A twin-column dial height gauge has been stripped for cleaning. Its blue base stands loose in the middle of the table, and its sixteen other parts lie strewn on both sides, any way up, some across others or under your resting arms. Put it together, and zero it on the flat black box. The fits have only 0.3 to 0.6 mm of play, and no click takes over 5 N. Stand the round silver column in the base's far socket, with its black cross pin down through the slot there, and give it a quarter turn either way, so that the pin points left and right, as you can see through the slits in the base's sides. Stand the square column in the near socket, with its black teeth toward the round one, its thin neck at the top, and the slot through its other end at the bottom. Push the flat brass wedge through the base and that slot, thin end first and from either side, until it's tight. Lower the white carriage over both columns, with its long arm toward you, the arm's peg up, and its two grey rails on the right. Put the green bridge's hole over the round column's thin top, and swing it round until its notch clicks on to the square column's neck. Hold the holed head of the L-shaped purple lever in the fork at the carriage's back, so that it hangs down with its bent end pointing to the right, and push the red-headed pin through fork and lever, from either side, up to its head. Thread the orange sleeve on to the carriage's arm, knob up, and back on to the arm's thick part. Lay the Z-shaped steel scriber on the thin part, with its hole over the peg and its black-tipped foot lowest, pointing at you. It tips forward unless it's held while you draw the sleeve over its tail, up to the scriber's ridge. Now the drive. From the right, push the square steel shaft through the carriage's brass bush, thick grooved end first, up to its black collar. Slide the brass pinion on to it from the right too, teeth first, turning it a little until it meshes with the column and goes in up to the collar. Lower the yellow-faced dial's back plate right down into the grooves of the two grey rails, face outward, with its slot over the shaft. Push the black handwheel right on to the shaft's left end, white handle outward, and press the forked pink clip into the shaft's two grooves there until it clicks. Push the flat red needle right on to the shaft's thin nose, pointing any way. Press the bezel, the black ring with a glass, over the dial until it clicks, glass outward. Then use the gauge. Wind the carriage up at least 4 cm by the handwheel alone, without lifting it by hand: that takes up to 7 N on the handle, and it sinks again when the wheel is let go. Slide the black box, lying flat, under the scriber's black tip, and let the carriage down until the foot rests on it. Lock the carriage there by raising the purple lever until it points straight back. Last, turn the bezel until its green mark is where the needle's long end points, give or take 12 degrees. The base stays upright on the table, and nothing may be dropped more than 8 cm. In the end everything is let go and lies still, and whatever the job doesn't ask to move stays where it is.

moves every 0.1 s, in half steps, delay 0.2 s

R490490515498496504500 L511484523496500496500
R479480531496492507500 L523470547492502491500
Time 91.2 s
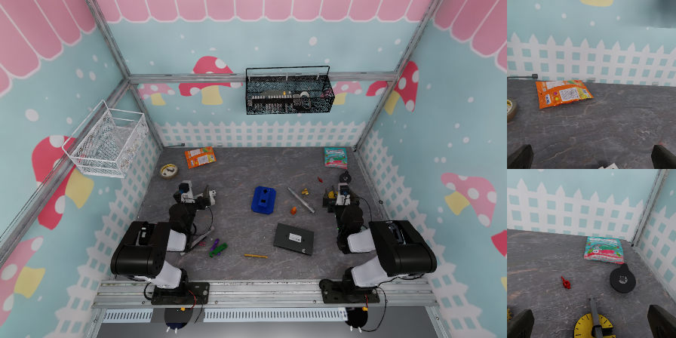C551 R589690376512516598598481491094 L441690377510507599599489491094

R472468543494490511500 L532452566492502488500
R456440555488486519500 L542442570481500485500
R438430559480480525500 L549452566464498482500
R432432542465480527483 L551462540451498486482
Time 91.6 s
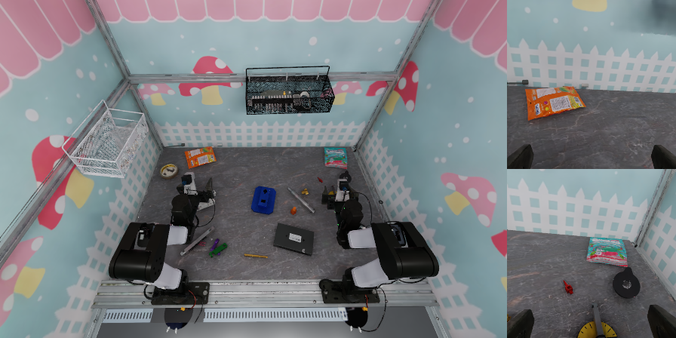C551 R587686381509518598598483494094 L447682386513508599598485488094

R433450519453480526483 L543480514441496490482
R442480483440484524477 L533510477432496498477
R447498459434488521486 L525524457428496502487
R457508434432492515480 L516528433429496507482
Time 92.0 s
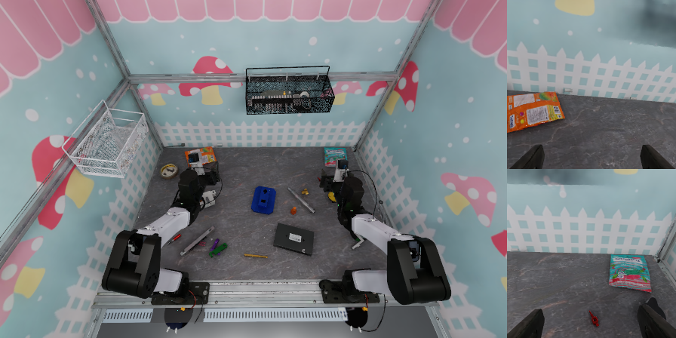C551 R578669389497528596600495504072 L456670393517525595597477489070

R464508418432496512487 L509524417432496509488
R476510405435498510483 L501520400437496512483
R483508395438500507489 L495516389439496514490
R490512413452500504494 L488514412454496513495
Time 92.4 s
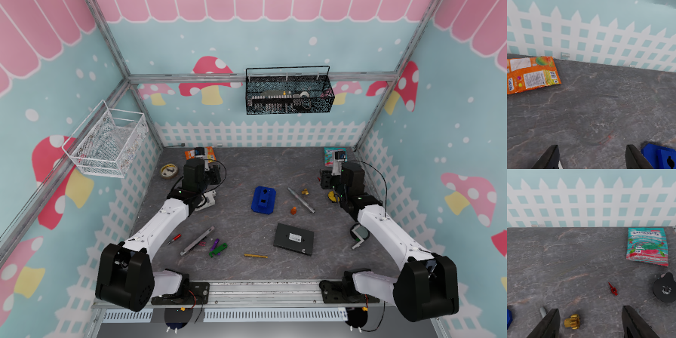C551 R572666382492553584600503508048 L461671383516552584597477495048

R494510412456502500500 L483510412457496513500
R498506408458502499500 L480508406459496514500
R500496415463502499500 L483500412464498512500
R504488414466504496500 L479490407466498513500
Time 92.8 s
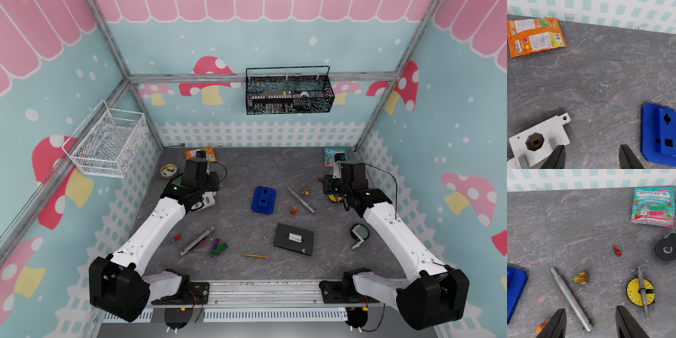C551 R571669371491572569600505507042 L460673370513570570598482499043

R508488410466504496500 L473490404467498515500
R510490411466504493500 L474492406467498515500
R510492430476504495500 L478496427476498512500
R512492437479504495500 L476496434479498509500
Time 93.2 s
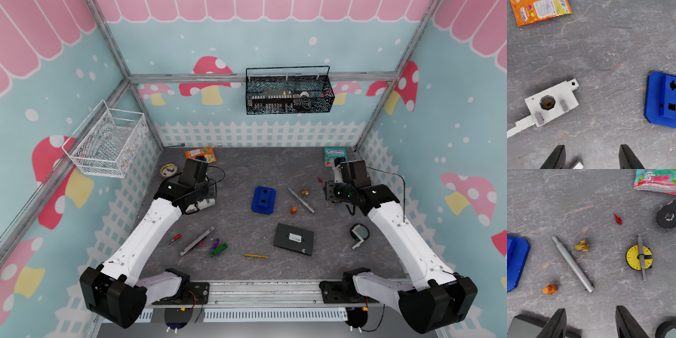C551 R571668361492582557600505506042 L459671358510581558599488500043

R513492444482504495500 L478494441481498509500
R511486448485504495500 L479488446484498509500
R510482455489502494500 L483484453488498508500
R508484459490502495500 L483486458490498507500
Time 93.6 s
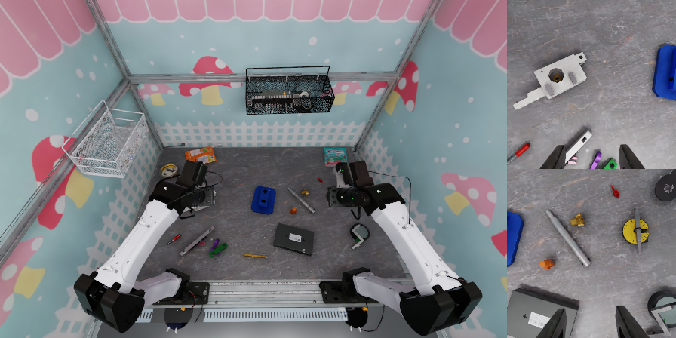C551 R572669354495588548600503505042 L456671350507587549600492500043

R509484466493502496500 L484488466490496507500
R509484469494504497500 L484488468493496507500
R508484471494502497500 L487488471494496505500
R506482472 L487490471494498505500
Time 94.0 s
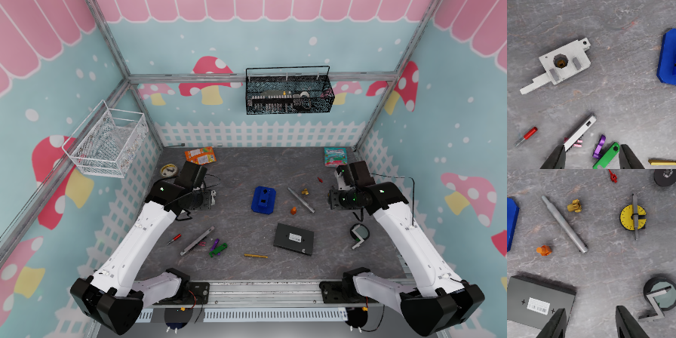C551 R573669350496590543600502505042 L455670345505589545600494500043

R505482473497502497500 L487488474496498504500
R505484479 L488486481
R505484485 L490486487
R505484490 L492486491
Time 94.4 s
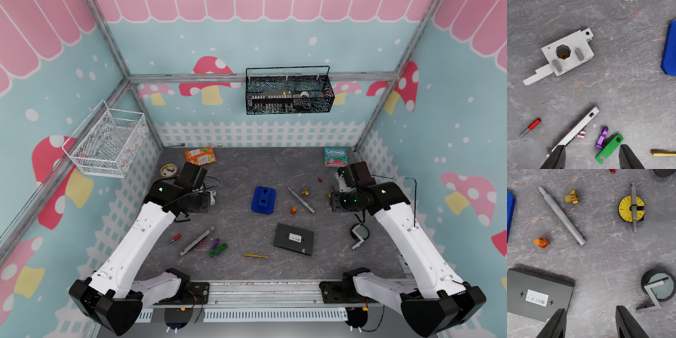C551 R573668347497592540600501505042 L454671342504591542600495501043

R503484492 L493488493
R503482492 L493488493
R503486494 L493488493
R503492494 L493488496
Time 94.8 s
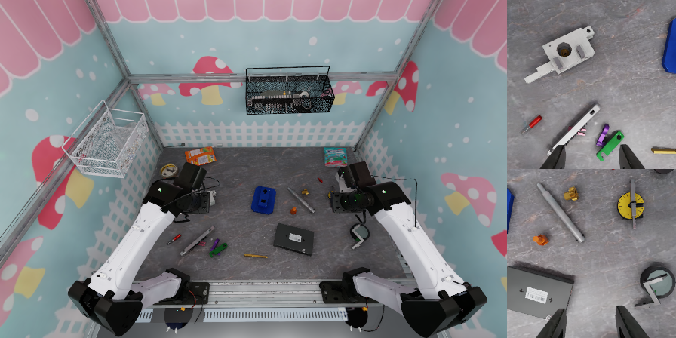C551 R573668347498592540600501504042 L454670341504591541600496501043

L494492497
hold
hold
hold
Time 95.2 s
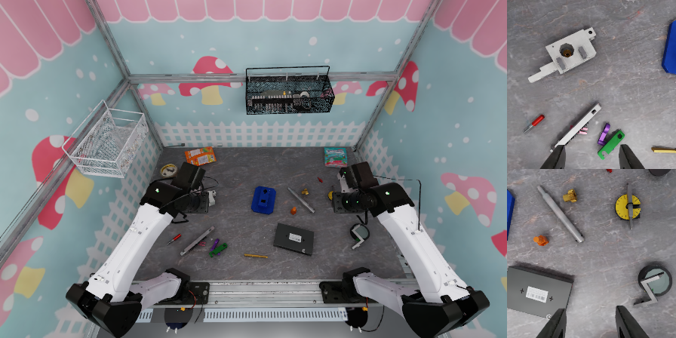C551 R574666346498591541600500503042 L453669341503591542600496501043

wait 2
R488514525493490496500
R477528549486480491500
R471536563483476488500
R466546568483470488500
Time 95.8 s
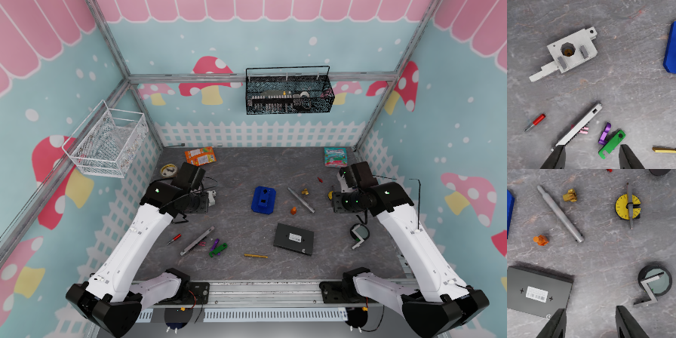C551 R573667348499592538600499505042 L453669341503591542600496501043

R464546567486468491500
R464544567487466493500
R461552567486466494500
R461558564486464494500
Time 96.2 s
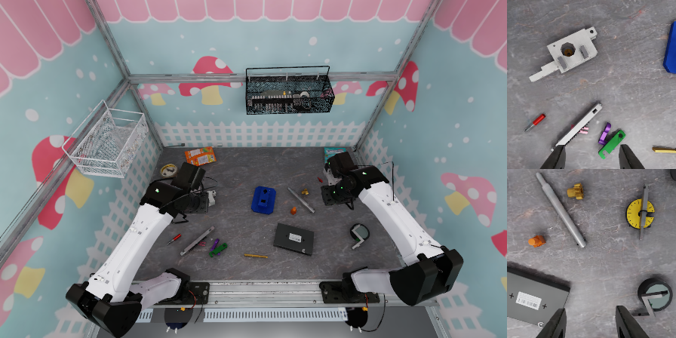C551 R569676357502596527598493518042 L453669341503591542600496501043

R460562563485464495500
R460570560485464495500
R462574556484464498500
R463578551484464498500
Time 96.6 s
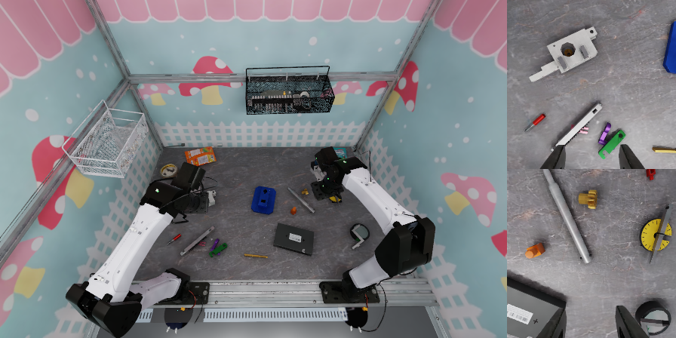C551 R564686366503598519594491533042 L453669341503591542600496501043

R471556536489472500500
R471558533489474500500
R471562530487474501500
R471570533484472501500
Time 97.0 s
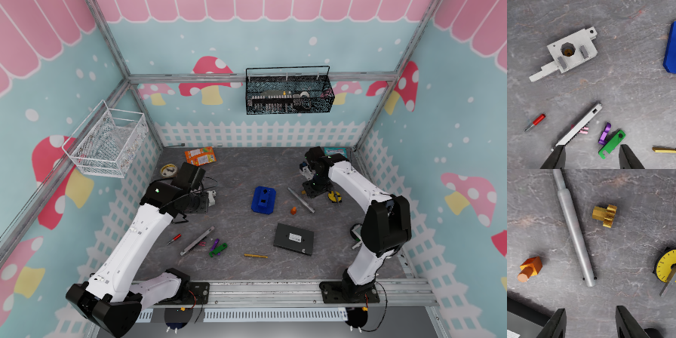C551 R560696372504599512589491545042 L453669341503591542600496501043

R477564522486476500500
R480556514487480501500
R481546509490482504500
R483544511490484504500
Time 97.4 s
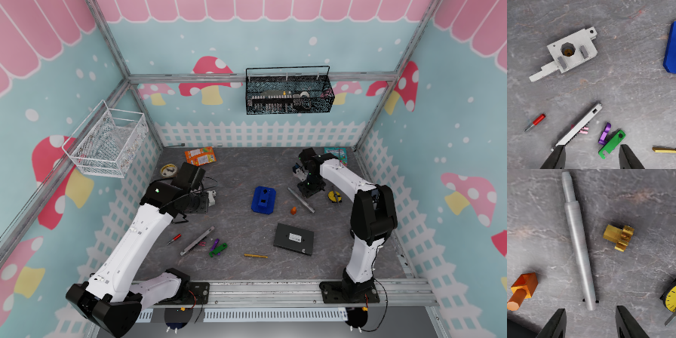C551 R557705376505600507584492554042 L453669341503591542600496501043

R483544508490486504500
R486540505491486503500
R487534504491488503500
R486532502491488503500
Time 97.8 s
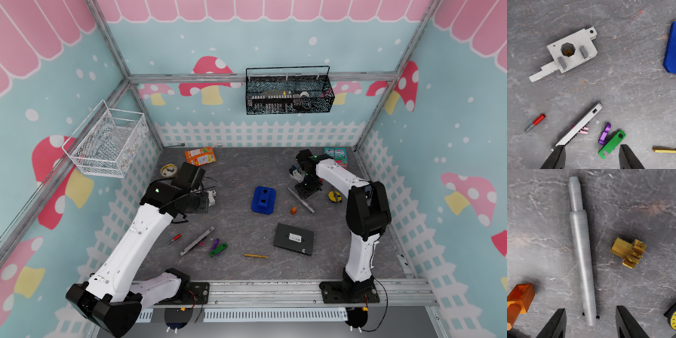C551 R556709378505600505581493558042 L453669341503591542600496501043

R487534501490490504500
R489536500489490503500
R490532498490492504500
R492526497491492503500
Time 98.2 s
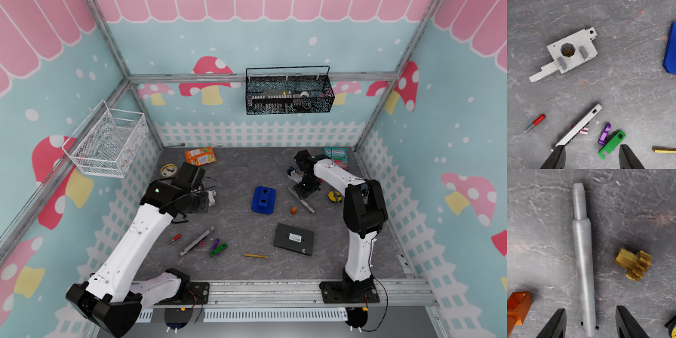C551 R555712379505600504579494561042 L453669341503591542600496501043

R492520494491494503500
R493518493493494504500
R493518493491496503500
R495520491491496503500
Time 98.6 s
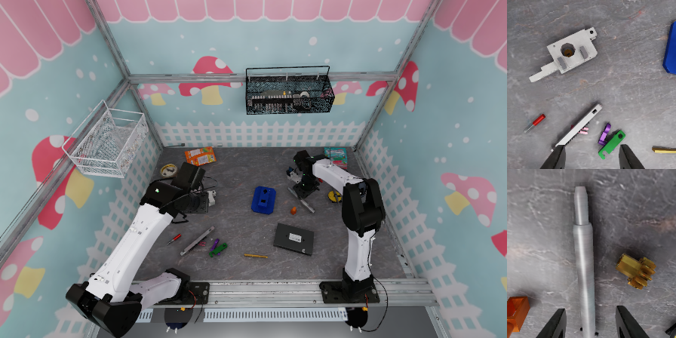C551 R554712379505600503578494562042 L453669341503591542600496501043

R495518491491496503500
R496512493
R497504497
hold
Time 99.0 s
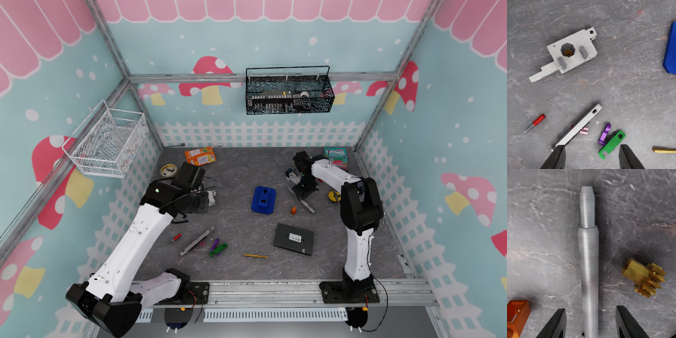C551 R554715379504600500577497564042 L453669341503591542600496501043

hold
hold
hold
R506510500
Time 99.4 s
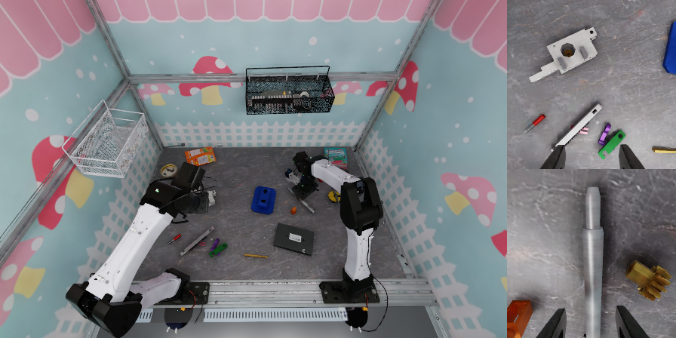C551 R553715378503600500577498564042 L453669341503591542600496501043

R507518499499502499500
R510526499
R511528497
R511530495
R511530495
R510530496
R510530496
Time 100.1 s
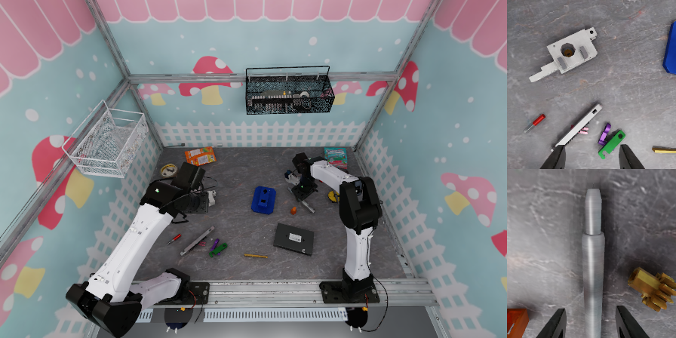C551 R553718379503600500577498564042 L453669341503591542600496501043

R509524495
R509518495
R509512495
R509512495
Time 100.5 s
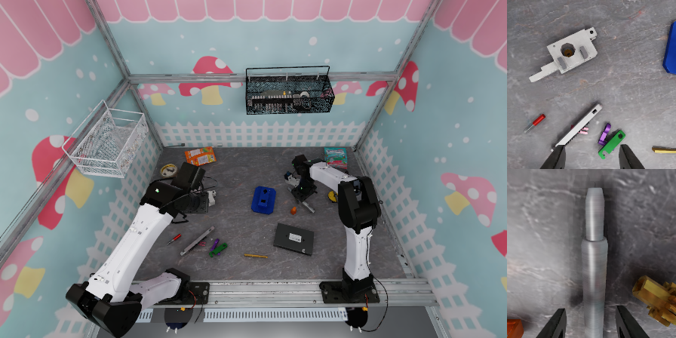C551 R553720379503600500576498564042 L453669341503591542600496501043

R510512493
R510512493
R510510493
R509506497
R506502500
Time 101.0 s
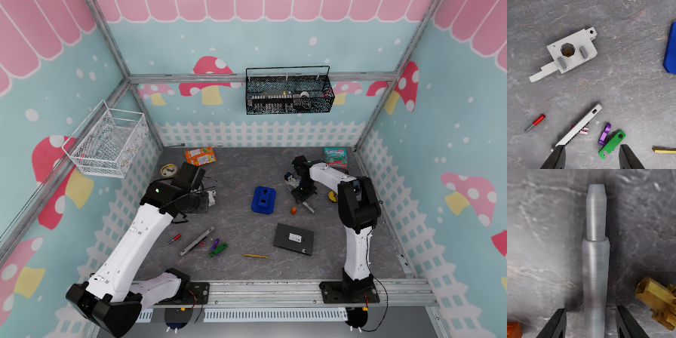C551 R553721378503600500576498564042 L453669341503591542600496501043

hold
hold
R501500499501502499464
R500500500501502499464
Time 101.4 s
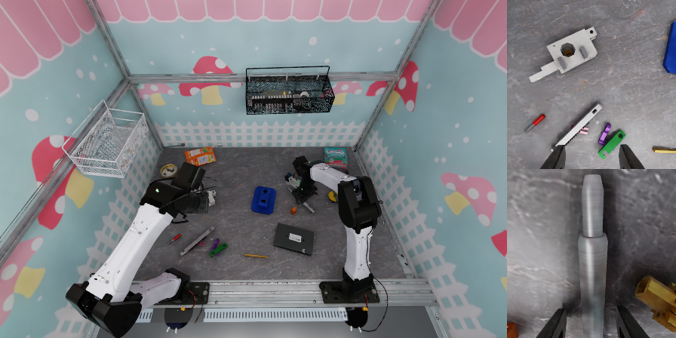C551 R554722378503600500577498564042 L453669341503591542600496501043

R500500500501502499481
R500498500500502500491
R500498500500500500491
R500498500500500500491
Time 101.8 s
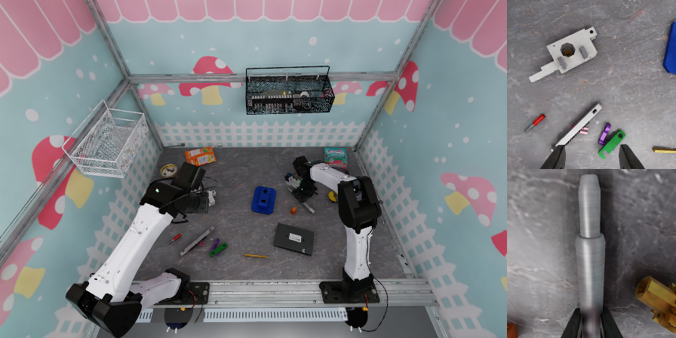C551 R554722378503600500577498564015 L453669341503591542600496501043

R500476500 L521508522500512500500
R500454500 L540516542500526500500
R500450500 L541516546500528500500
R485436517508502509490 L551516554503536500500
R471428533518502519490 L558512558507540499500
R472432532518502519490 L551506551509536497500
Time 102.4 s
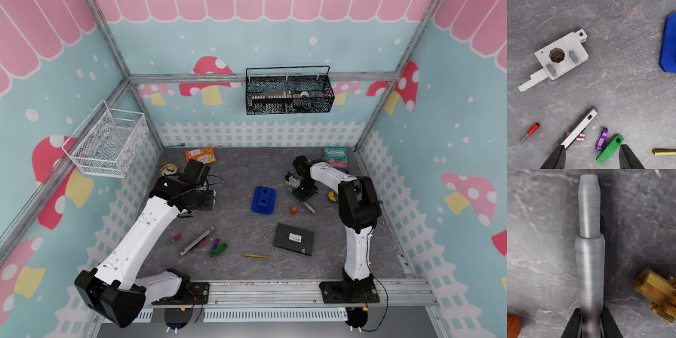C551 R554720378504600498577498564016 L458673346506592539600497492043

R456428544525502529490 L556508557511538497500
R446424559533502538490 L561508561513542496500
R449428557530500535490 L551504551511536497500
R444420566536500541490 L557510554511540497500
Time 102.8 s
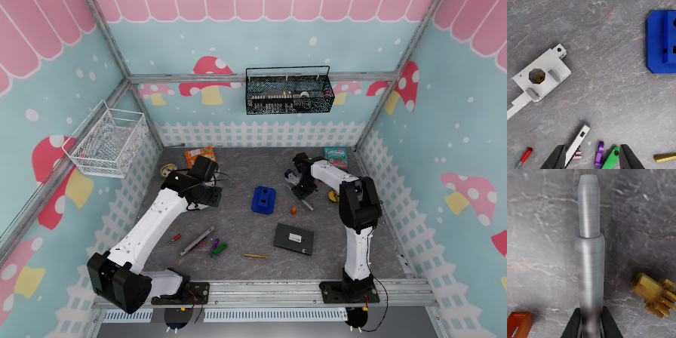C551 R551716380496600502577502563016 L465676354513591539597497475043

R439416569538498544490 L562508560513544496500
R446418562536500538490 L552502550513536496500
R440410565537498542490 L559506554514540495500
R436406566537496545490 L565504557517544495500
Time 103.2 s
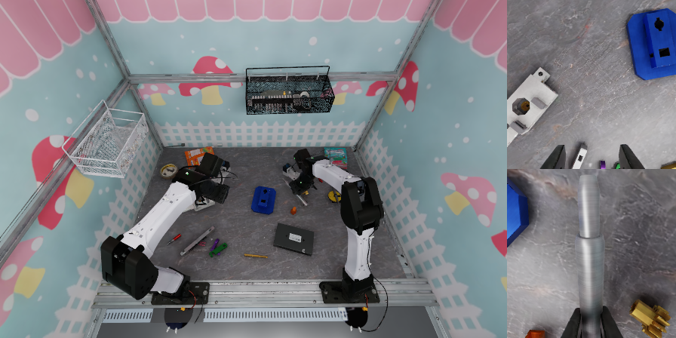C551 R545712387482598513577506564016 L471682360520591537591497459043

R446416554533496538490 L555498550517536495500
R442406558536494541490 L559506554517538495500
R437396562540492545490 L565508557520542495500
R430386563544488552490 L573516563521550494500
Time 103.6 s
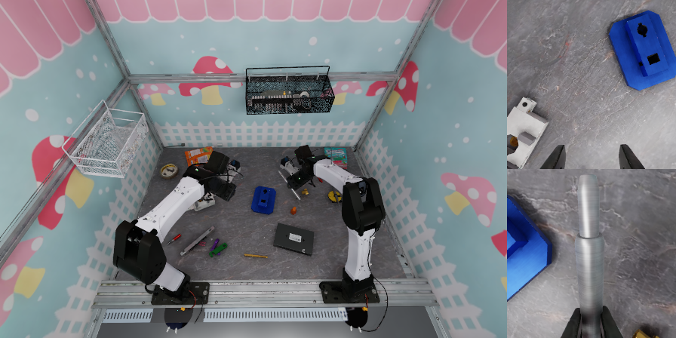C551 R539708393469593521575511565015 L478686366526590536583498445043

R429376565545486556490 L580524564521554494500
R429372559547484558490 L579522563526554492500
R428370555547482558490 L580516562527556491500
R429370545547478555490 L562500546524542491500
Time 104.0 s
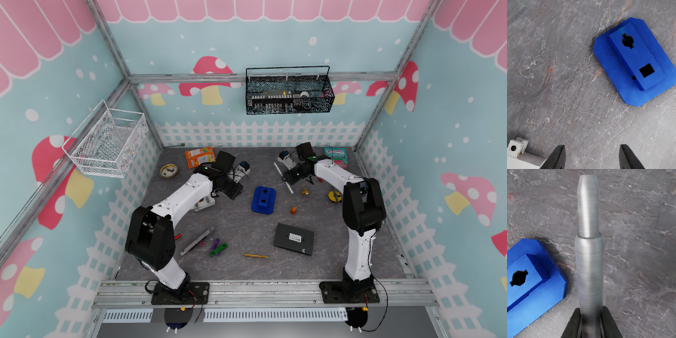C551 R531700400450581530570517569015 L486694374534588533569500428043

R430368539547476555490 L544486532520528492500
R434368532547472555490 L531474521516516493500
R438374525547470555490 L524474516513510493500
R444382514545468554490 L518476513509508495500
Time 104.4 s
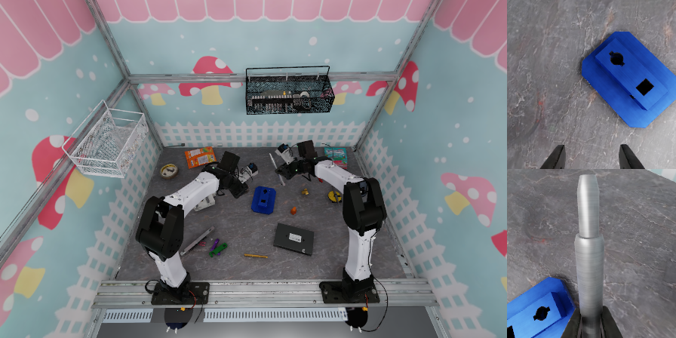C551 R524692404434566536562520576015 L491698378540586533559504419043

R447392506542466551490 L517478512507508493500
R451404497541462549490 L514480509506506495500
R454414489541460546490 L508490506
R461436479538456544490 L504498502
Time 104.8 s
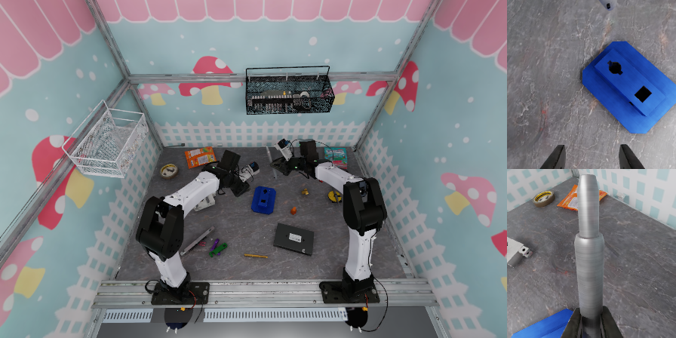C551 R517680405416542534546520586016 L493695379543583535556506417043

R467450468536454541490
R474460458536452538490
R479466448536450535490
R485478437536448532490
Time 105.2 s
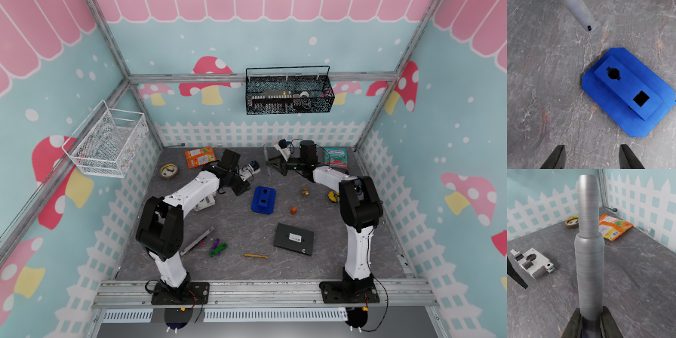C551 R513678401405523522527518595016 L494694380544583535555506417043

R492490430536446529490
R497486445531460521490
R503490448526464516490
R506490453525470512490
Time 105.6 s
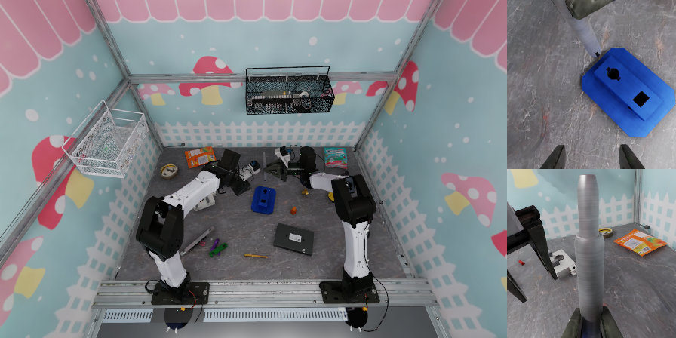C551 R512682393401510503504512599016 L494694380544583535555506417043

R507496455524470511490
R507506461520474509490
R507504469515480507490
R506502478514486506490
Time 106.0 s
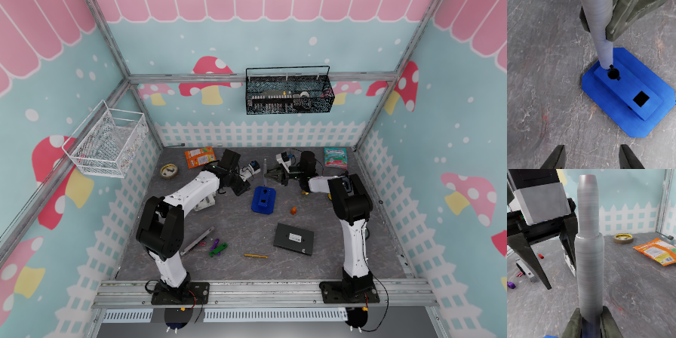C551 R512683387400506492492505600016 L494695380544583535555506417043

R506500483513488505490
R505500487513490505490
R505506490511492503490
R506508492510494502490
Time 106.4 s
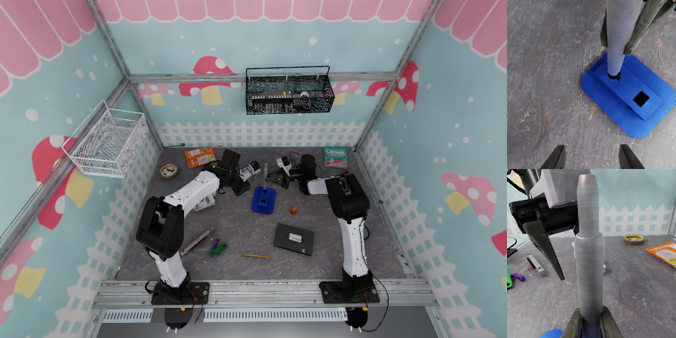C551 R513685384401504485485502599016 L494695380544583535555506417043

R506508492508494503490
R504504493508496503490
R504500496508496503490
R503494497507498502490
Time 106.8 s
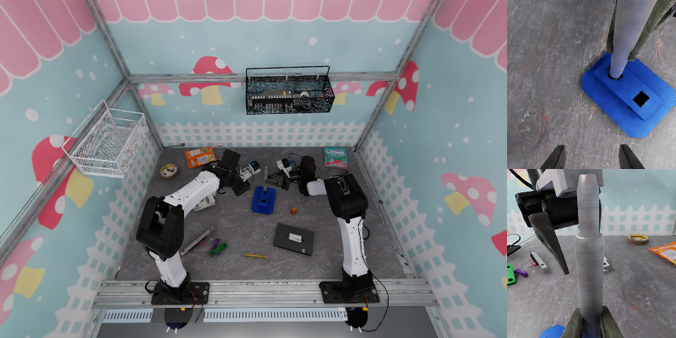C551 R513688383401503483484501599016 L494695380544583535555506417043

R503490500508498503490
R503490500507498502490
R503490500507498502490
R503492500507498502490
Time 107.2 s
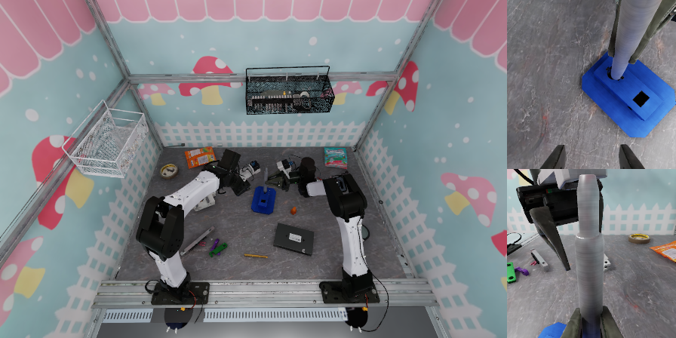C551 R514688382401503483483501599016 L494695380544583535555506417043

R501492501
R501492501
R500492503
R500494503
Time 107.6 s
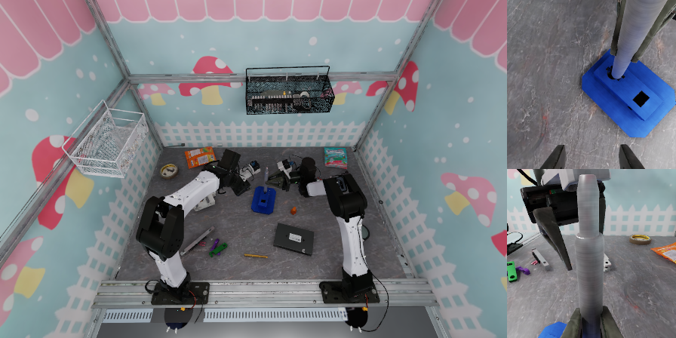C551 R514688382402503482482500598016 L494695380544583535555506417043

R500494503
R500494503
R499496501
R499496501
hold
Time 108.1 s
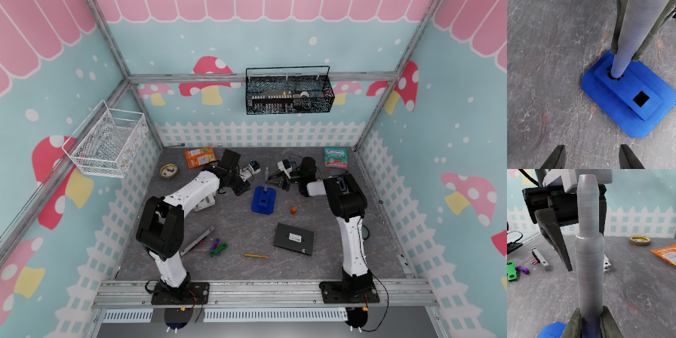C551 R514688382402503482482498598016 L494695380544583535555506417043

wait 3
R501504501
R500510503500502500490
R501516504500504500490
R503522503
R501522501
R501522501
R501518501496504498490
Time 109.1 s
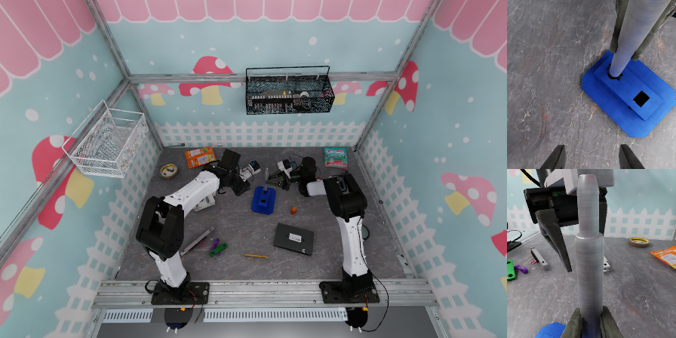C551 R514688382402503482482496598016 L494695380544583535555506417043

R501516501496504498490
R501516501494504500490
R501516501493504498490
R503516500493502498490
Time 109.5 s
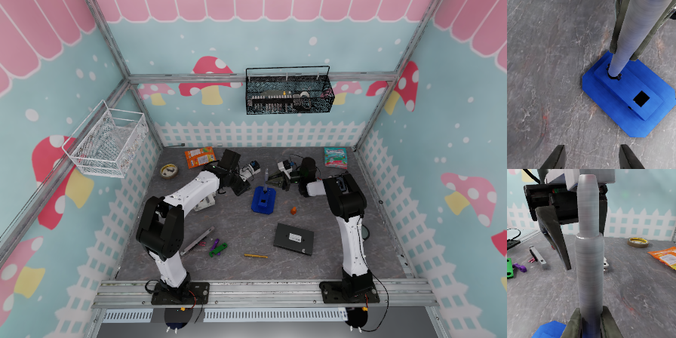C551 R514688382402503483483494598016 L494695380544583535555506417043

R501510499493502498490
R500506500
R500506500
hold
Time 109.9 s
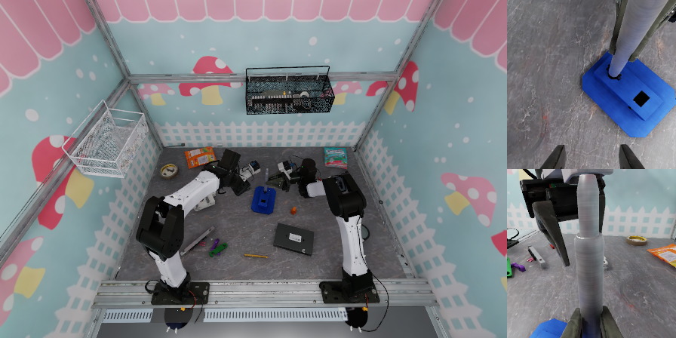C551 R514690382401503484484496599016 L494695380544583535555506417043

hold
hold
hold
hold
hold
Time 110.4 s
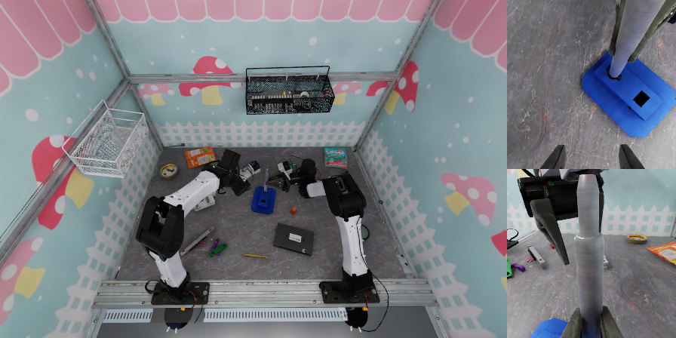C551 R514690382401503484484498599016 L494695380544583535555506417043

hold
R500502500
R496504498
R493504496500498500490
R493502496
R494500497
R496500498
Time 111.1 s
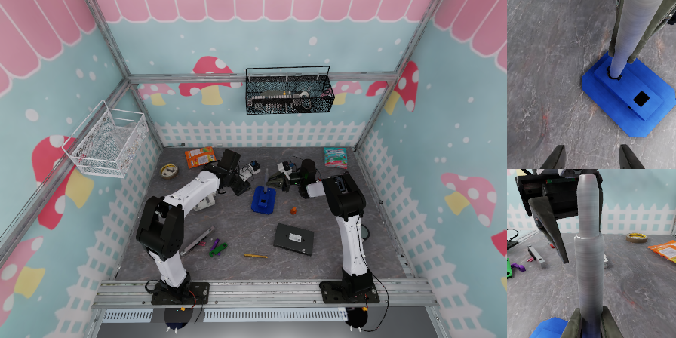C551 R514691383401503485485498599016 L494695380544583535555506417043

R496500498
R497500497
hold
R499502499
R497504500
R499504499
R499506499
R499504499
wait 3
